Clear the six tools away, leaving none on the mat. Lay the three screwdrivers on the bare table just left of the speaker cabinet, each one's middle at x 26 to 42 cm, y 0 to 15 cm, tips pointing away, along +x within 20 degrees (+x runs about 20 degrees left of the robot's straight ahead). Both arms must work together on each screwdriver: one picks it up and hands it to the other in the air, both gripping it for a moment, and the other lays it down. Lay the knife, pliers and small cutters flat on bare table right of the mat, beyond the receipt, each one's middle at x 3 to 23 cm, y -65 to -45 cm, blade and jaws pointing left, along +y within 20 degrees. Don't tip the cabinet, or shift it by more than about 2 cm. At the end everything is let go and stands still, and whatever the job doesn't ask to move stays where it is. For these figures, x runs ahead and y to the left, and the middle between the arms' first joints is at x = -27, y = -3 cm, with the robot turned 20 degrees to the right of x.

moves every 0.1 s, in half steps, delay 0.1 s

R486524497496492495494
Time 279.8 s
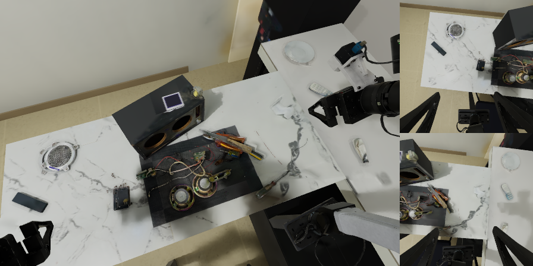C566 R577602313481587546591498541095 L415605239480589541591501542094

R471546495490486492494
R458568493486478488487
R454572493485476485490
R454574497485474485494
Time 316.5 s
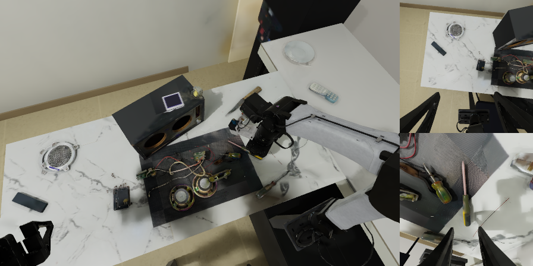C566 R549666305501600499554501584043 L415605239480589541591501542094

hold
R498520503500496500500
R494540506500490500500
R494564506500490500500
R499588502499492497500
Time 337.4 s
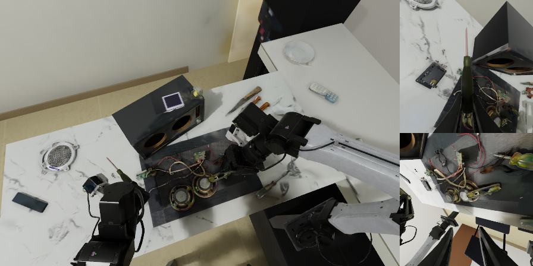C566 R521647280452584476587549497046 L445649270477575562564463568017

R544516499501538478500 L442532505478514511490
R540516497501534478500 L449530509481514510490
R542516498501536478500 L446524518484514512490
R544522499500538475500 L444522526486514513490
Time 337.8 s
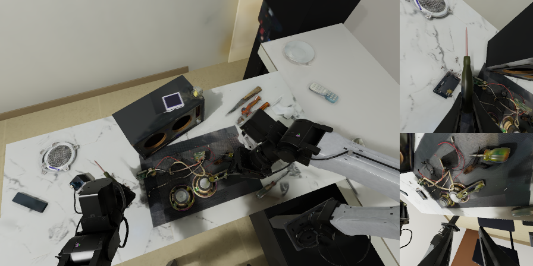C566 R527648279456588483590541484046 L435654269474580555567474570017

R544524499499534477500 L449518529488512509490
R547526498500536475500 L444520535490512510490
R549526498500538475500 L443520541490512513490
R545526498501534478500 L447518542491512511490
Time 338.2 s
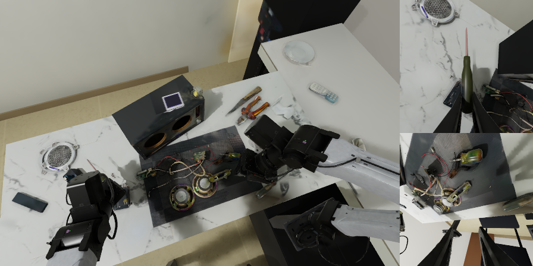C566 R533652278463592488590532470046 L425658272470582548569484571017

R547526498501536478500 L442522543491512511490
R549528498500540475500 L436522545490510513490
R545526498500536475500 L441518540493508512490
R552528497501538473500 L441528540490508513490
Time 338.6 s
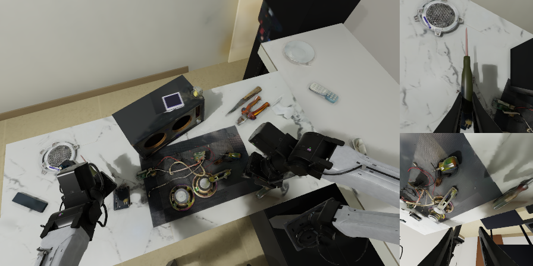C566 R539655277470595492587523456046 L415662277466583544571492570017

R557532497502540471500 L440534538490508515490
R549528498502534476500 L449530534493506512490
R554528498501538473500 L466540524495506509490
R554526498501540473500 L481542517499506506490
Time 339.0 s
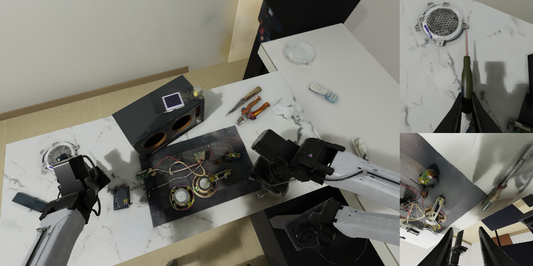C566 R546659276479598495581515443046 L408668280463584540573499569017

R549524498502534476500 L489538517500504504490
R548522497502532476500 L494540510
R542520498503528479500 L498538503
R543520497503526479500 L501538503
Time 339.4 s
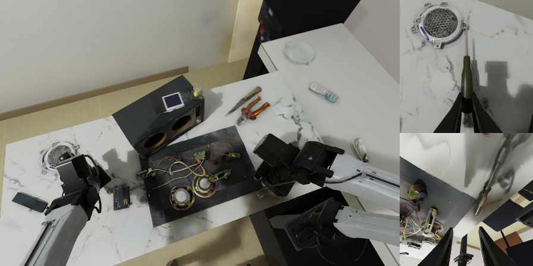C566 R551662275487599497572508431046 L407671282461582541573500568017

R540518497502524480500 L502538501
R535514499503520483500 L503534502
R532512500503518483500 L504534500
R532512500503518483500 L507532499
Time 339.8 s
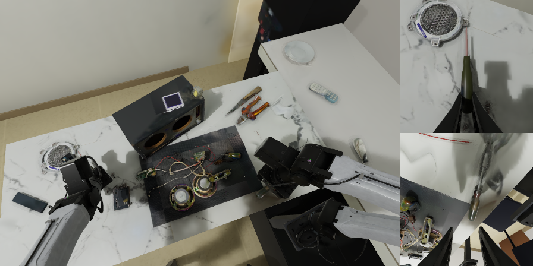C566 R555665274492600498566503425046 L406674282461582542573501568017

R533512498503518483500 L507536499
R533512498503516483500 L509534500
R529510498502512485500 L507530499
R523506499502508488500 L507526499
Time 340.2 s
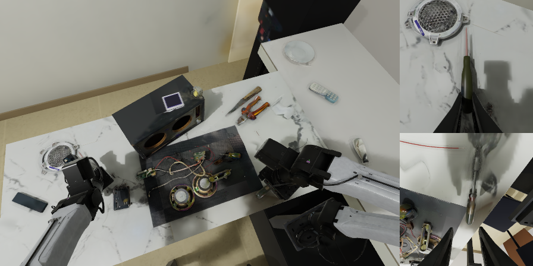C566 R557666274495600498562501422046 L406676282461582541573501568017

R521504500501506489500 L507522499
R521504500501506489500 L507522499
R521504500501506489500 L507522499
R521504500501506489500 L506520497
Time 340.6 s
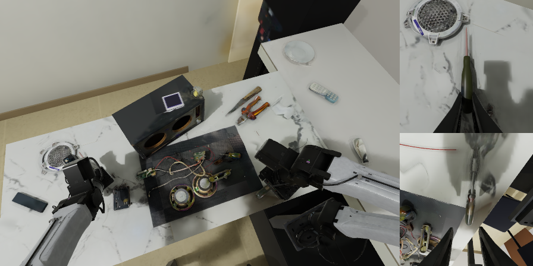C566 R557666274496600498562501421046 L406677282461582541573501568017

R516504500502504492500 L505512498
R512502500501502494500 L504504500
R506500501 L503502502
L503502502
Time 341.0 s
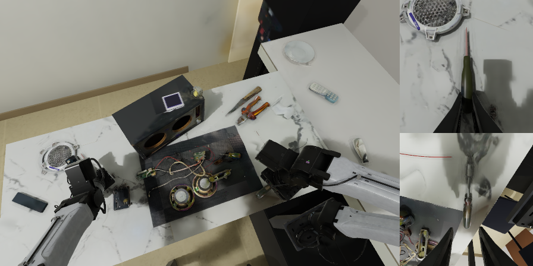C566 R559666274499600498560499420046 L407678281461583540573501568017

L503502502
L503502502
L503502502
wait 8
R490518492500504500500 L502498501498502499520
R484538487500508500500 L502498501498502499520
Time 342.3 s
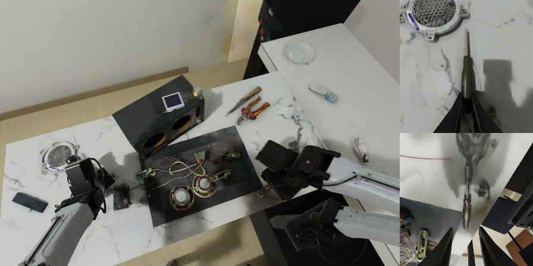C566 R560666274500600499560499420046 L407678282461583541574501568019

R484562487500508500500 L500496500500500500517
R491582488500508500500 L497496498
R493560496501508503500 L497496498
R489548503504506505500 L497480498
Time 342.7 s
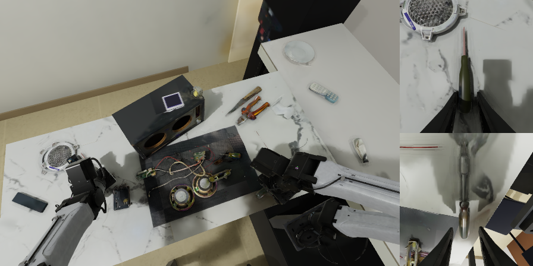C566 R559676271502600497558496419046 L407678282462583541574500567036

R485540506503504506500 L497462498
R492538502 L497450498
R497530498 L496438500
R497518498 L495430502
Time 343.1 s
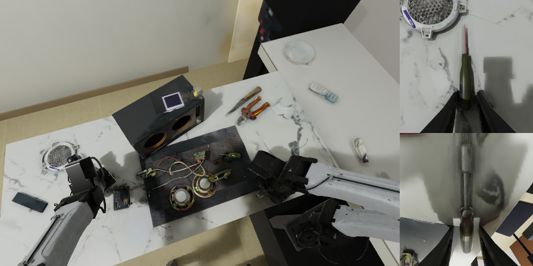C566 R558679272501600498557498418046 L408677281463585539574502567036

R497516498 L494432506507498504500
R497516498 L495438504507498504500
R497516498 L494444503505498503500
R497516498 L495446502505498503500
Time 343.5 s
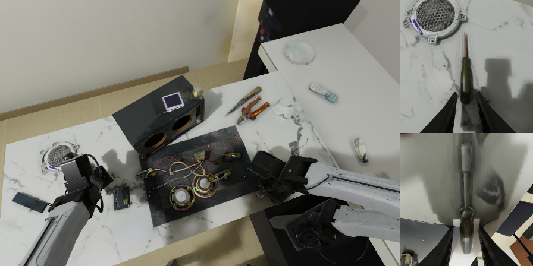C566 R558679272501600498557498418046 L408673281463585538574502567036

R497516498 L493442505507498504500
R497514498 L493442505509498505500
R497512498 L493446505509498505500
R497510498 L493452505509498505500
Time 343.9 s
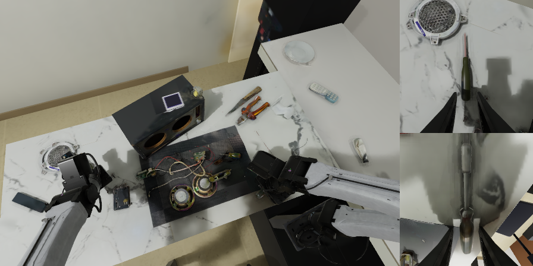C566 R558679272501600498557498418046 L408671281464585538574502567036

R497510498501500503460 L493456505509498505500
R497510498501500503460 L492456507509498505500
R500512496500500500474 L493456508509498505500
R500512496500500500480 L493456508509498505500
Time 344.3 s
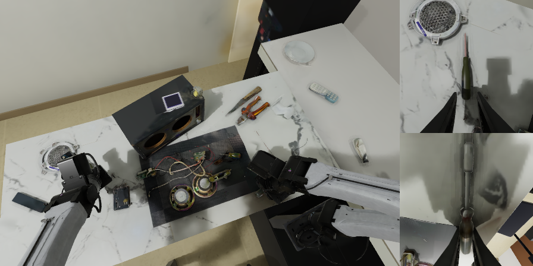C566 R558679272500600499557499418021 L408671281464585538574502567036

R500510496500500500480 L493460508509498505500
R500510496500500500480 L493474505505498503500
R500510496 L496492500
R500510496 L497504496
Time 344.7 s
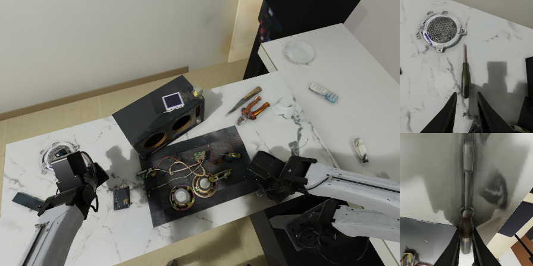C566 R558679272500600499557499418021 L407665283462583542574500567036

R500510496 L497506496
R500510496 L497506496
R500510496 L497504498
R500510496 L498504499
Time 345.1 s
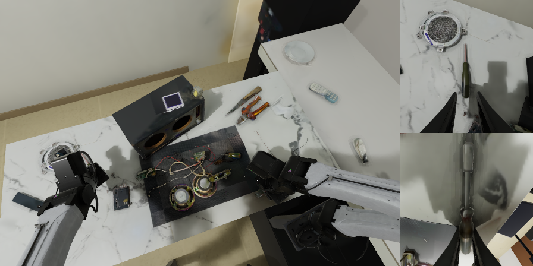C566 R558680272500600499556499417021 L407665282462583541574501567036

R500510496 L498504499
R500510496 L498504499
R500510496 L498504499
R500510496
R500510496 L500504500
R500510496
R500510496
R500510496
R500510496
R500510496
R500510496
R500510496
R500510496
R500510496
R500510496
R500510496
R500510496
R500510496
R500510496
R500486496 L517492494504506493500
R502462497 L534484489505512487500
R495434497501496503490 L554474482507520479500
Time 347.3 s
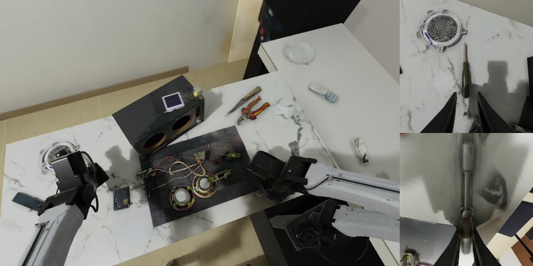C566 R558679272501600499556499417021 L408666282464584541575500566036

R487408499502494505490 L569464474509524475500
R484404500502494505490 L570458473511526476500
R472418501502486508490 L573460472510526474500
R459434500502478508490 L577466469508528473500
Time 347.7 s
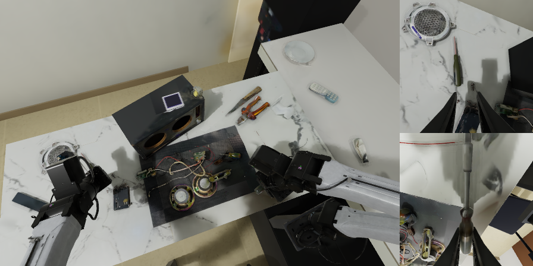C566 R553666274495600503558505418021 L416661280477584548580488559036

R447444500505474512490 L577470469507528472500
R434446507507470516490 L580468467507530472500
R426450509508468518490 L582466468508530470500
R428456510508470518490 L578470468507528472500
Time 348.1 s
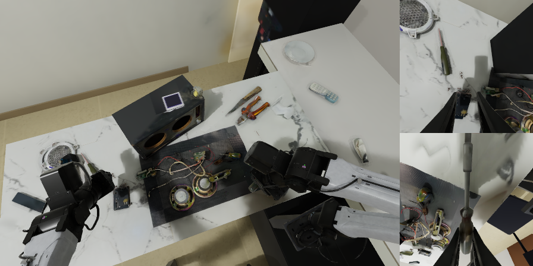C566 R544658275488599506567513427021 L425656277493584553584476549036

R420458513511468522490 L581470470508528470500
R413458516511468525490 L585472471508530470500
R412458518511468525490 L582472472508528470500
R404460520513468526490 L584470476509530471500
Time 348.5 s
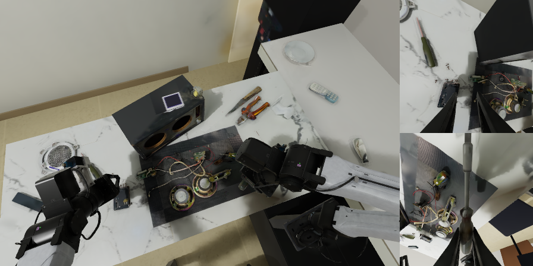C566 R534654277479598508575521437021 L434652274509582556585464539036

R397464521514466528490 L590470479510530469500
R398468519514468528490 L589472481509530471500
R394470521514466528490 L589472483509530471500
R390472521516466529490 L590470486509530471500
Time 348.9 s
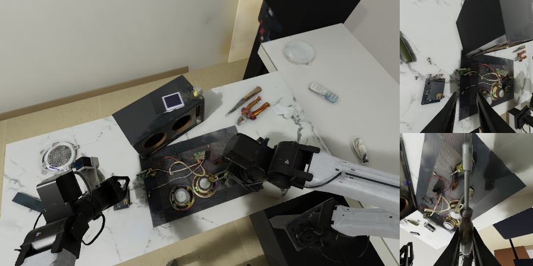C566 R522652280470595509580530448021 L444649273525578557583452529036

R387472522515466531490 L587470487512530470500
R384474523516466532490 L590468486512530470506
R382472523516466534490 L589468488513530468506
R380470522517466535490 L587464491513528468500
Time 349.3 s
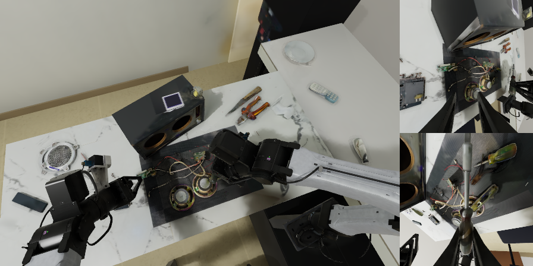C566 R509652283460591509583540461021 L455647273541572555579442517041

R381468521517466535490 L584464494515526469500
R389466518516468532490 L576464494513524473500
R399466517515472531490 L567468494512522475500
R412466515514474528490 L556470494510520478500
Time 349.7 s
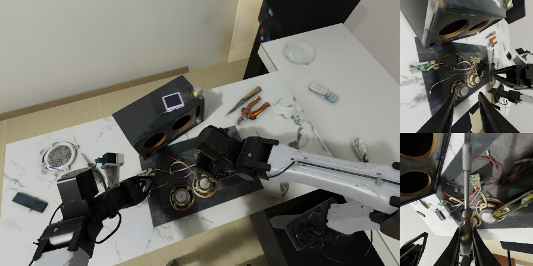C566 R496653286451587508583549474021 L464644274554565553574433507042

R427466512513478526490 L547474494511516481500
R435468510510480524490 L540480495510514483500
R441466508509482521490 L537482495509512484500
R443468507509484521490 L533486493506512485500
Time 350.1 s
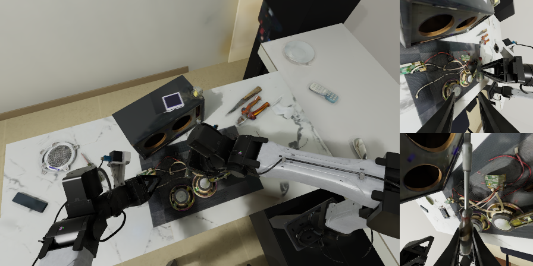C566 R489652287446584507582555482021 L469641274561560552570428502042

R448470508510486519490 L532488492505512487500
R450470507508488518490 L530490491505512487500
R450470507508488518490 L530490491504510489500
R450468507508488518490 L528492490504510489500
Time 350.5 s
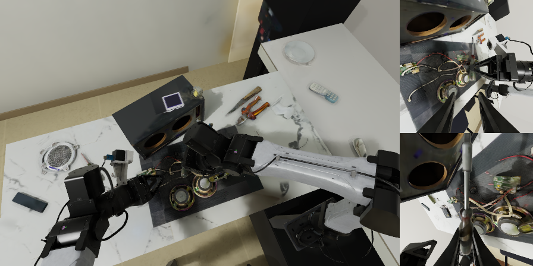C566 R486652288444582506581557485021 L471640274563557552568426499042

R459468504506488517490 L524494490503510490500
R464470503506490517490 L519496490503508490500
R467470502506492515490 L517498491502508492500
R469470503506492515490 L517498491502506492500
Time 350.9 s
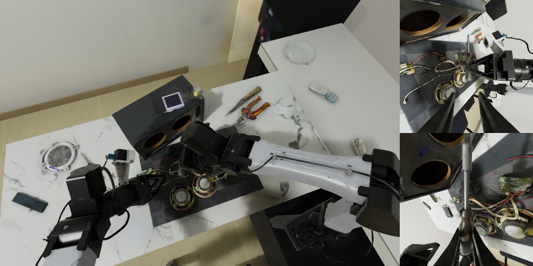C566 R485652288442581506580558486021 L472640274564556552567426498042

R471472502506492515490 L515498490501506494500
R474474502505494512490 L514498492501506494500
R483484502502496508490 L509494496502504497500
R490490501 L505496498
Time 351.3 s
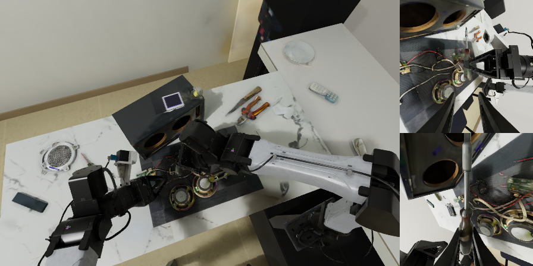C566 R481648288438578506577563490021 L474640273567554550565424496042

R497498501
hold
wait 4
L512508516497498501500
L523514529496496503500
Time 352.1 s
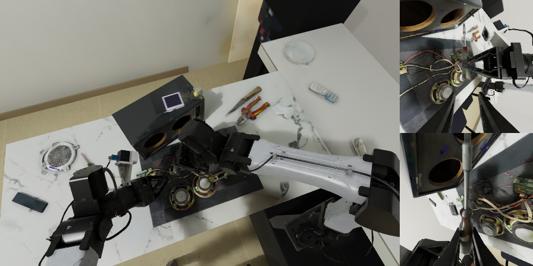C566 R481648288437578506577563490021 L476640274568554549564423495042

L524518534495496502500
L516524537495492504500
L508520539498492503500
L506514538500492504500
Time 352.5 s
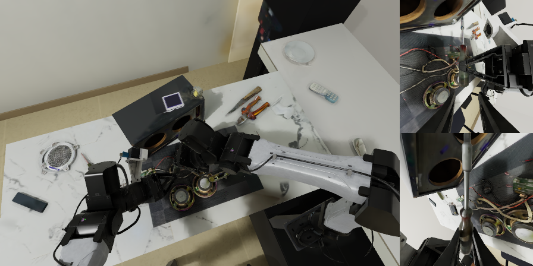C566 R481648288437578506577563490021 L480644276569555547564423497042

L506512535501492503500
L503510531503492504500
L500504530503494504500
L500508525503494504500
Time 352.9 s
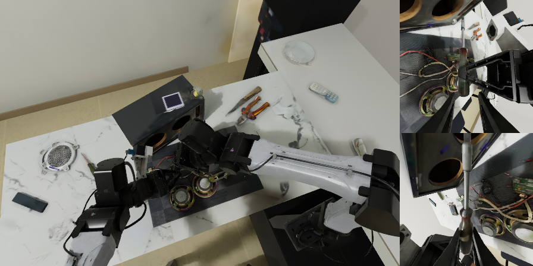C566 R481648288437578506577563490021 L482645279568555548564423498042

L500512525500494504500
L504512525500494504500
L499510522500496504500
L496506520501496503500
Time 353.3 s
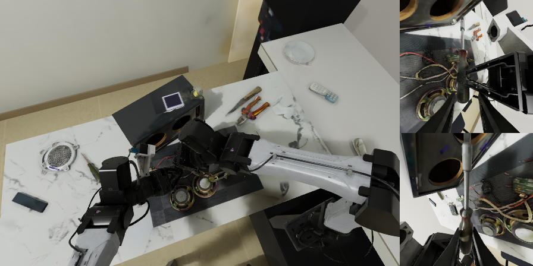C566 R481648288437578505577563490021 L484646280568556548564423498042

L492502518503494504500
L490500517503494504500
L490500517503494504500
L491500516503496504460
